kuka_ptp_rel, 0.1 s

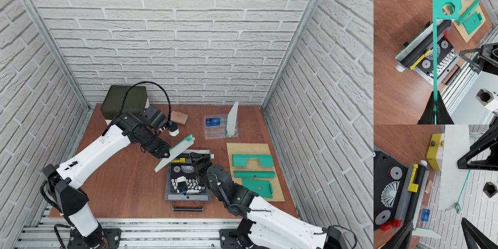R joints 52 47 31 -4 20 -87, 238 -97 214, 81 48 -34, 26 23 94, 74. L joints -41 100 105 -75 19 -1, 257 15 235, 2 -46 -89, -68 -66 33, 4. Camera -124 -56 905, 63 -1 -78, 0 -100 1

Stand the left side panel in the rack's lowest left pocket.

R: PTP_REL {A1 0.01, A2 0.10, A3 0.06, A4 0.10, A5 0.13, A6 0.08}
R: GRIP(74.2)
L: PTP_REL {A1 0.32, A2 0.60, A3 -1.06, A4 1.19, A5 1.05, A6 1.33}
L: GRIP(0.0)
